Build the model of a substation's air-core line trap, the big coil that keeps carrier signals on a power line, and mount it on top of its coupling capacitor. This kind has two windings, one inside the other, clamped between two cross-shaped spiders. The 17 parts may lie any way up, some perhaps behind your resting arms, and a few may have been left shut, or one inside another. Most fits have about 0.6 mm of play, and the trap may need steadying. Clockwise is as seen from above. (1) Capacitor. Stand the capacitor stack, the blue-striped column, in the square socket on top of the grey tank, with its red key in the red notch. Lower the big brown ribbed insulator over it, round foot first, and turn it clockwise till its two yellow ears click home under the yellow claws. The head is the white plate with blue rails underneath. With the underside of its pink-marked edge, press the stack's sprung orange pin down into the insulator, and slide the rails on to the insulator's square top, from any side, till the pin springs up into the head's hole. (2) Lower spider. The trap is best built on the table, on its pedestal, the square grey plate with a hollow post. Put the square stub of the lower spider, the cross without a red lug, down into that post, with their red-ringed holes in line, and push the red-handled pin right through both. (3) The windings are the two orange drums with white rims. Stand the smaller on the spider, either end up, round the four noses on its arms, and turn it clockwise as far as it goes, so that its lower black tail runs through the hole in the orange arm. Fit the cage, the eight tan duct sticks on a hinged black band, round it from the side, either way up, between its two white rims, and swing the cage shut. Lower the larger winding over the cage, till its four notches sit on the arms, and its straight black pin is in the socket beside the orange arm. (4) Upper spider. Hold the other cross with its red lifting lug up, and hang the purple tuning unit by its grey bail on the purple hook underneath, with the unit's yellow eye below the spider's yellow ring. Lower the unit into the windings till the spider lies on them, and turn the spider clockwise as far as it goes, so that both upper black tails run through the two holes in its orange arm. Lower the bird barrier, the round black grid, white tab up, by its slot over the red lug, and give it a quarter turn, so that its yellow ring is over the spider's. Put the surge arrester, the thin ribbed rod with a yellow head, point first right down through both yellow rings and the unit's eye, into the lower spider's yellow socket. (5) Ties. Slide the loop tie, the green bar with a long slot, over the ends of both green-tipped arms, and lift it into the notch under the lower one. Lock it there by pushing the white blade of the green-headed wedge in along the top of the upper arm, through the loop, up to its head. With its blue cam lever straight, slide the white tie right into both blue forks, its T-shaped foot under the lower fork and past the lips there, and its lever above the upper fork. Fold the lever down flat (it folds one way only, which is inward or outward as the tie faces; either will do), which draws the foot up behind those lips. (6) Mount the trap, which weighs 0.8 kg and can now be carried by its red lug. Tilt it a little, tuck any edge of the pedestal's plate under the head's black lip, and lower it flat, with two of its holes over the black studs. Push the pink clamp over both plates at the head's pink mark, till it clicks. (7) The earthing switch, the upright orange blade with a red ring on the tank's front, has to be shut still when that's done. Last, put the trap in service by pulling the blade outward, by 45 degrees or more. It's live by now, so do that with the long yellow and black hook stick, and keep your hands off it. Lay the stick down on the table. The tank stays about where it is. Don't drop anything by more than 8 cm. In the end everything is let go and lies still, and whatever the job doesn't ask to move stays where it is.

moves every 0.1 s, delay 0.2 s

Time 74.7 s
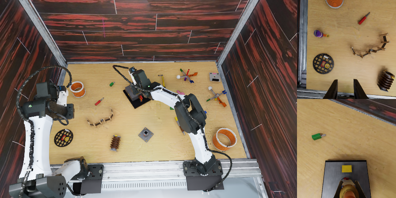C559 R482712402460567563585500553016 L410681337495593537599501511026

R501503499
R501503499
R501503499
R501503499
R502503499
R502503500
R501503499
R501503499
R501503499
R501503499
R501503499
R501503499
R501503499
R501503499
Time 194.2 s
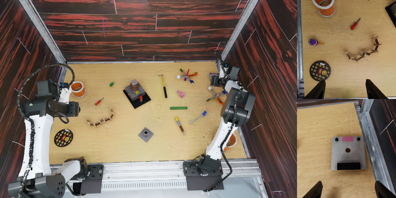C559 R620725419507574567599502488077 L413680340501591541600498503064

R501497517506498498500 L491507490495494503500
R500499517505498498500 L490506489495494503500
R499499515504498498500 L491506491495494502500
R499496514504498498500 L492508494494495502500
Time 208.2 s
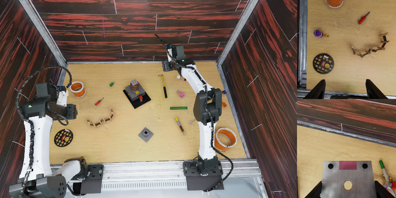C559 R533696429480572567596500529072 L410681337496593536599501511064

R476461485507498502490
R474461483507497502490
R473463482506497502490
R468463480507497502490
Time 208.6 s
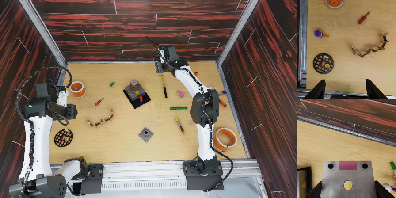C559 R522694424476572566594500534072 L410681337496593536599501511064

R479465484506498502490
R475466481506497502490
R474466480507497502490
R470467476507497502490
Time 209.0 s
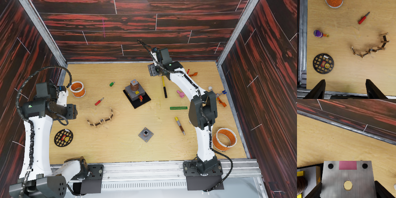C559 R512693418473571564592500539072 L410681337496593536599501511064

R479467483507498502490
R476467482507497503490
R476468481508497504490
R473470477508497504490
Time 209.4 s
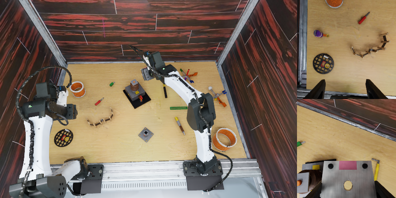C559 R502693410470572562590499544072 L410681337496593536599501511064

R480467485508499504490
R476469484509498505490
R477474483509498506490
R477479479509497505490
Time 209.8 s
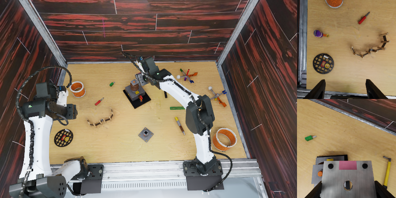C559 R494695403467573560587499549072 L410681337496593536599501511064

R482483483509498505490
R486484489509499506490
R492482496510500507490
R496476502510501507490
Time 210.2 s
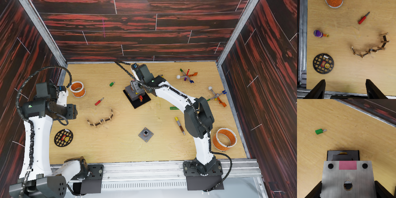C559 R488700394465574558585498553072 L410681337496593536599501511064

R498476504509501506490
R499481504507502505490
R500484505506502504490
R502485504505502504490
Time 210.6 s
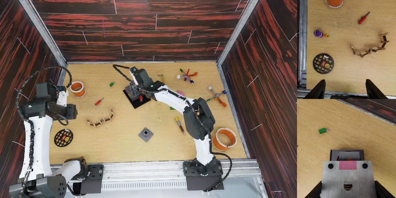C559 R486702393463571560584499554072 L410681337496593536599501511064

R502488503505501503490
R502490502504501502490
R502491502504501502490
R503492502503501502490
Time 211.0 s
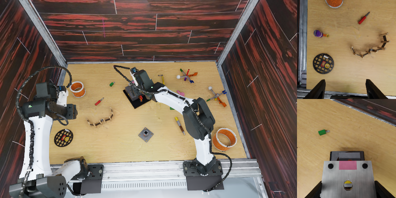C559 R486703393462569562585499553072 L410681337496593536599501511064

R503491502503501501490
R504491501
R503491500
R504491501
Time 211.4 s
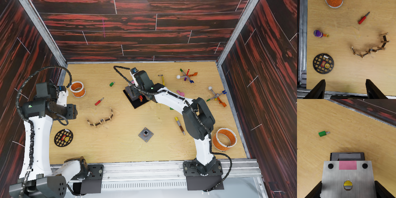C559 R485704394461567563585500553072 L410681337496593536599501511064

R504491501
R504491501
R504491500
R504491501
R504491500
R504491500
R504491500
R504491500
R504491500
R503491501
R502492501
R502494501
R501496500
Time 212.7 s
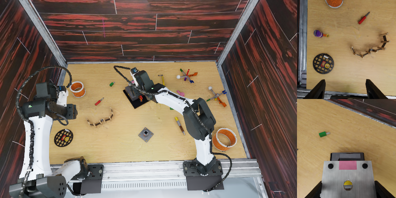C559 R486703393461567563585500553072 L410681337496593536599501511064

R501496501
R501496501
R502496501
R501496501
R501496501
R501496501
R501496501
R501496500
R501496500
R501496501
R503497502
R505499504500501500490
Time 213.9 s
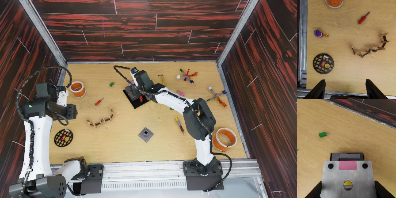C559 R486703393461567564585499553072 L410681337496593536599501511064

R504500503
R504501503499501499490
R505505501498501498490
R506510500497501497490
R506510500497501497490
R506513499497501497490
R507515499496501497490
R508518498495501496490
R508521497495501496490
R509523496494501495490
R509526496494501495490
R508523496494500495490
R508523496494500495490
R508523496494500495490
R508523496494501495490
R508523496494501495490
R508523496494500495490
R508523496494500495490
R508522496494501496490
R508523496494501496490
R508523496494500495490
R508522496494500495490
R508522497494500496490
R508522497494501496490
R507522497494501496490
R507522496494500496490
R507522496494500495490
R507522496494500495490
R507522496494500496490
R508522496494500496490
R508522497494500496490
R507522496494501496490
R507522496494500496490
R507522496494500496490
R507522496494500496490
R507522496494500496490
R507522496494500496490
R507524495493500495490
R507525493492500495490
R507525493492500495490
R507525493492500495490
R507525493492499495490
R507525494492500495490
R507525494493500495490
R507524494493500495490
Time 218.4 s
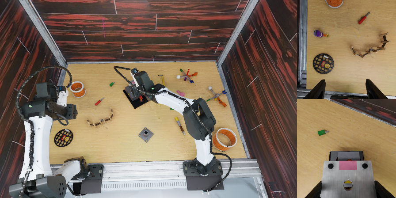C559 R486704393462568563585499553072 L410681337496593536599501511064

R507524494493500495490
R507524494493500495490
R507525494493500495490
R507525494493500495490
R507524494493500495490
R507524494493500495490
R507524494493500495490
R507524494493500495490
R507524494493500495490
R507523494493500495490
R507523494493500495490
R506523495493500495490
R505522497493500495490
R505522498494500495490
R504523498494500495490
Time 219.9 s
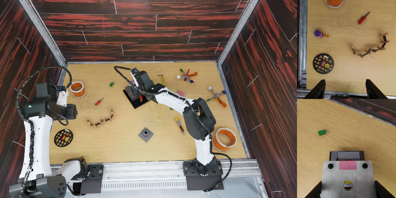C559 R486704393461568562585499553072 L410681337496593536599501511064

R504523499494500495490
R503523500494500496490
R503523500494500496490
R502523500494500496490
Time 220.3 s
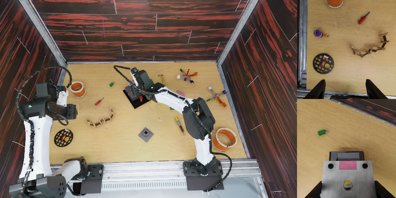C559 R486704394462569562585499553072 L410681337496593536599501511064

R502523499494500495490
R502523499494500495490
R502523498494499496490
R502523498494499496490
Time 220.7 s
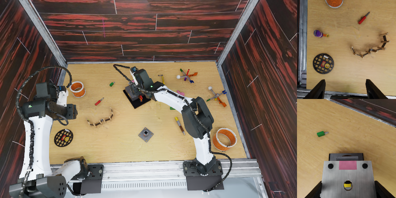C559 R485704395462569562585500553072 L410681337496593536599501511064

R502523497494499496490
R502523497495499496490
R503523496495499496490
R503523495495499496490
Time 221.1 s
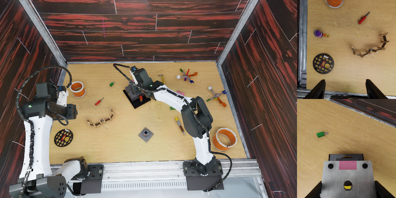C559 R485704396462569562585500552072 L410681337496593536599501511064

R503523495495499496490
R503523495495499496490
R503523496495499496490
R503523496495499496490
R501523498495500496490
R500523501495500495490
R499522503495500496490
R499522503495499496490
R499520503496499497490
R498517504498500498490
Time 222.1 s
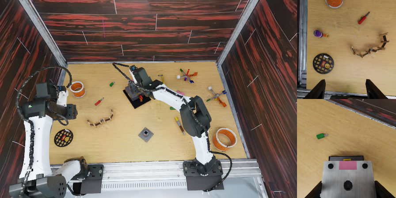C559 R484704398462569562585500552072 L410681337496593536599501511064

R498514505499500498490
R497511506500500499490
R497511505
R498511504
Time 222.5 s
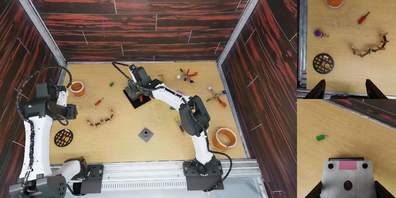C559 R483704399462568562585500552072 L410681337496593536599501511064

R499511504
R499511503
R499511503
R499511503
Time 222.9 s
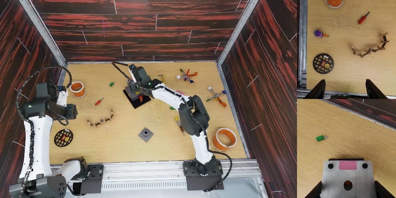C559 R483704399462568562585500552072 L410681337496593536599501511064

R499511503
R499511503
R502517500497500498490
R504523498494499498490
R499520497494498499490
R495517496495497501490
R492510497497497502490
R489504498499497503490
R493501502501499502490
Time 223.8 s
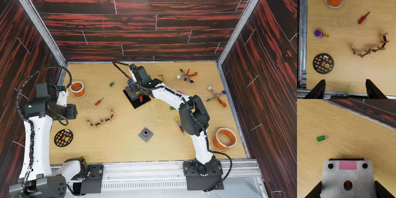C559 R483704399461569562585501553072 L410681337496593536599501511064

R496498505502500501490
R500501506502501499490
R504505507502502497490
R505509505501502496490
R506512504500502495490
R506515503499502494490
R507517502499502494490
R503514503499501496490
R499510503499500498490
R499510503
R499511503
R500511502
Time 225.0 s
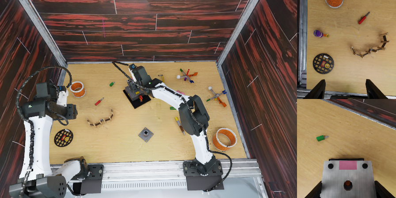C559 R483704400461569561585501553072 L410681337496593536599501511064

R500511502
R500511502
R500511502
R500511502
R500511502
R495503504501499501490
R491495505503498504490
R491501502501498504490
R491508499499497503490
R495513499498498501490
R499518499497500500490
R503517503498501498490
R506516505499502498490
R505510507501503498490
R503504509503503498490
R500499509505502499490
R496494509506501500490
R497497508505501500490
R497500508504501500490
R498503507503501500490
R498506506501500500490
R498506506
R498506506
R498506506
R498506506
R498506506
R498506506
R497506506
R498506506
R498506506
R492488508506500504490
R487469511510499508490
R487469511510499508514
R488470511510499508506
R488471511510499508505
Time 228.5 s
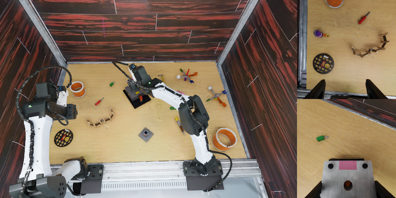C559 R483704400461569561585501553072 L410681337496593536599501511064

R487470510510499508500
R486470510510499508500
R486471510510499508500
R486470510510499508500
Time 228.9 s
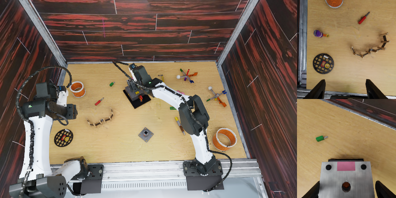C559 R483704400461569561585501552078 L410681337496593536599501511064

R488467505510499507500
R489464500510498507500
R493457493509498507500
R496447488510499508500
R494439492512499509500
R491437499513499510500
R488443505514499510500
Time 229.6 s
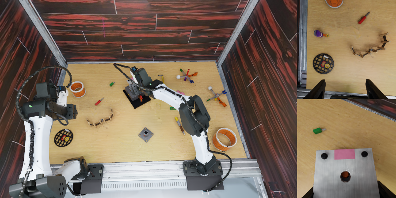C559 R486707397464572559585500553078 L410681337496593536599501511064

R488451506512499509500
R488452506512499509500
R488452506512499509500
R487452505512499509500
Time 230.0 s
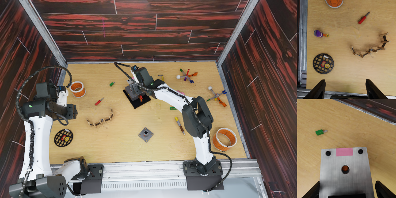C559 R487704396463571560585500553078 L410681337496593536599501511064

R487452505512499509500
R487453505512499509500
R488452506512499509500
R488452506512499509500
R488452506512499509500
R487452505512499509500
R487452505512499509500
R488455506512499509500
R488458506511499509500
R488461506511499508500
R488461506511499508500
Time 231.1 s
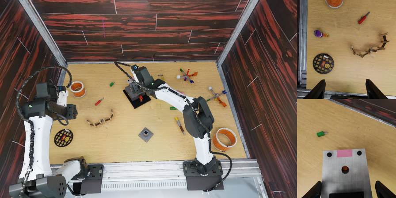C559 R487702396462570560585501553078 L410681337496593536599501511064

R488461506511499508500
R488461506511499508500
R488461506511499508500
R489464506510499508500
R491472506508500507500
R494484506505500504500
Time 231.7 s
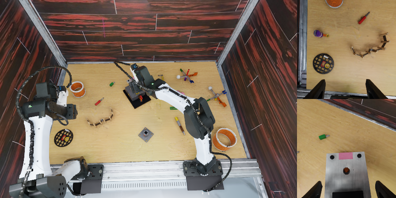C559 R485697396460567563585501553078 L410681337496593536599501511064

R495493505503500503500
R496495504502500502500
R495495504502500502500
R500494497503500503460
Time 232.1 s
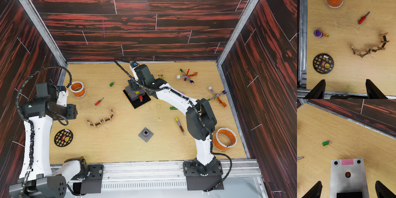C559 R485693396458563565585501553078 L410681337496593536599501511064

R505493491504500503460
R511497483503500503460
R512498481503500503461
R512501481503500502471
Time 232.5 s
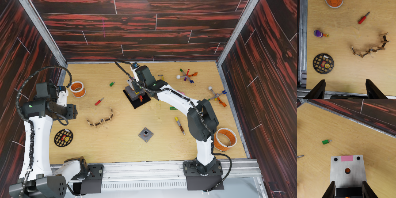C559 R486694394458563565585501553034 L410681337496593536599501511064

R511505482502500502495
R506504489
R500509499
R497511506
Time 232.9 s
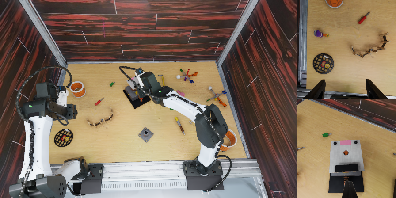C559 R492695386458563565585501553000 L410681337496593536599501511064

R496514507501501502500
R496517507
R496519508
R496523508498500500500
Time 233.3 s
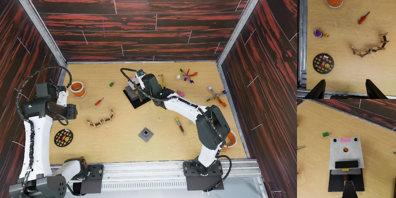C559 R492695386457561566585501553000 L410681337496593536599501511064

R497527507
R497526506497500499500
R495525505
R495524505497500499500
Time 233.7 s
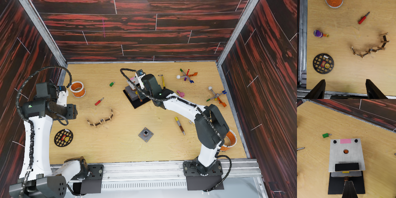C559 R492697387457561567585501553000 L410681337496593536599501511064

R496525506497500499500
R497524505497500499500
R497520505
R496517504
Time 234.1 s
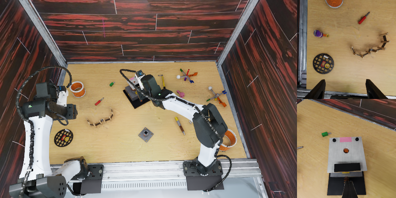C559 R491699387458562566585501553000 L410681337496593536599501511064

R497516504
R497517504
R497517504
R497517504
R497517504
R497517504
R497515503
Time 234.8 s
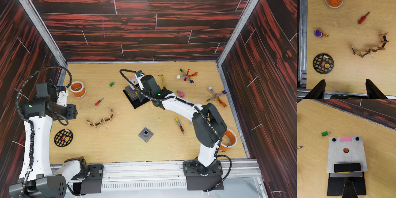C559 R491699387458562566585501553000 L410681337496593536599501511064

R498508501
R498501501
R498498501
hold
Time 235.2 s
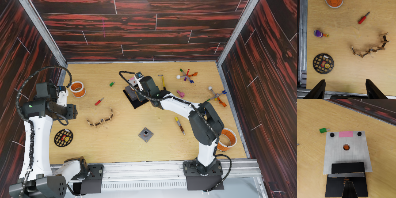C559 R491704388459563565585501553000 L410681337496593536599501511064

R498499501
R497499502
R497499503
R496499505
R495497506
R495495507
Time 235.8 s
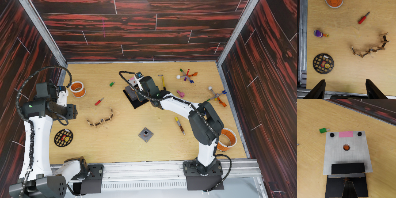C559 R491704388459564565585501553000 L410681337496593536599501511064

R495494506
R495495506
R496495506
R496496506
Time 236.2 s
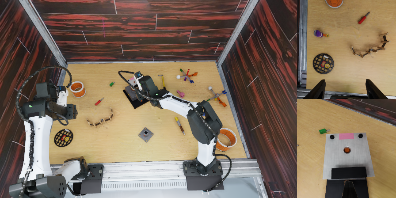C559 R489704389458563565585501553000 L410681337496593536599501511064

R497496505
R498497504
R498497503
R498497503
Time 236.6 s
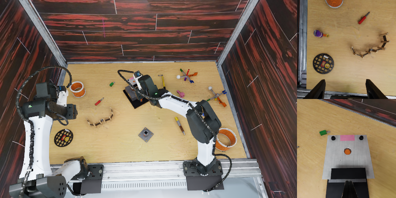C559 R489704390458563565585501553000 L410681337496593536599501511064

R498497503
R499496503
R498496503
R499497503
R499496503
R499496503
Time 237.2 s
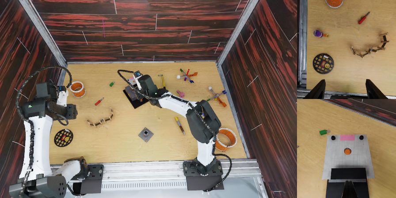C559 R489704390458563565585501553000 L410681337496593536599501511064

R499496503
R499496503
R499496503
R499496503
R498497503
R499496503
